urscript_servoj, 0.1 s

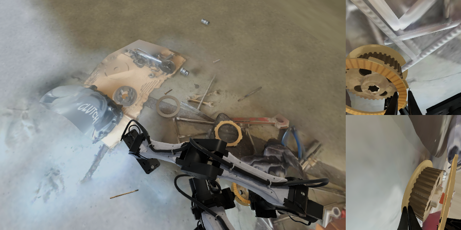R joints 67 84 20 -23 52 -5, 186 -135 14, 73 -28 -62, 59 -20 78, 0. L joints -60 140 127 -78 7 -20, 215 -187 60, -11 -5 -99, -63 -77 11, 12. Camera 0 0 812, 24 32 -92, 79 -61 0
servoj([1.1630, 1.4652, 0.3453, -0.4029, 0.9072, -0.0838]) # right
rq_move(255) # right
servoj([-1.0508, 2.4461, 2.2157, -1.3634, 0.1294, -0.3558]) # left
rq_move(221) # left

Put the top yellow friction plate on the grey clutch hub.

servoj([1.1630, 1.4693, 0.3465, -0.4068, 0.8816, -0.0818]) # right
servoj([-1.0579, 2.4585, 2.2216, -1.3485, 0.1294, -0.3623]) # left
rq_move(255) # left
